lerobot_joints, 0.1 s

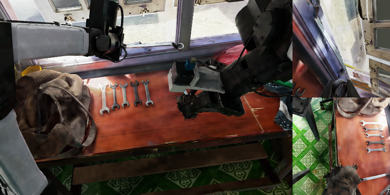R joints 12 75 72 -74 -37 -90, 220 -79 221, 5 63 -78, 95 20 22, 23. L joints -12 103 72 -5 -15 -90, 510 170 165, 82 9 -57, 57 -13 81, 22. Camera -63 -49 558, 65 15 -75, 16 -99 -6
{"right_j1.pos": 12.2, "right_j2.pos": 74.7, "right_j3.pos": 71.9, "right_j4.pos": -74.0, "right_j5.pos": -36.7, "right_j6.pos": -89.7, "right_grip.pos": 25, "left_j1.pos": -11.9, "left_j2.pos": 102.5, "left_j3.pos": 71.6, "left_j4.pos": -5.0, "left_j5.pos": -15.0, "left_j6.pos": -89.5, "left_grip.pos": 24}

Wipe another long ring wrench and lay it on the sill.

{"right_j1.pos": 12.2, "right_j2.pos": 74.7, "right_j3.pos": 71.9, "right_j4.pos": -74.0, "right_j5.pos": -36.7, "right_j6.pos": -89.7, "right_grip.pos": 0, "left_j1.pos": -12.6, "left_j2.pos": 112.7, "left_j3.pos": 89.6, "left_j4.pos": -29.1, "left_j5.pos": -24.5, "left_j6.pos": -98.2, "left_grip.pos": 0}
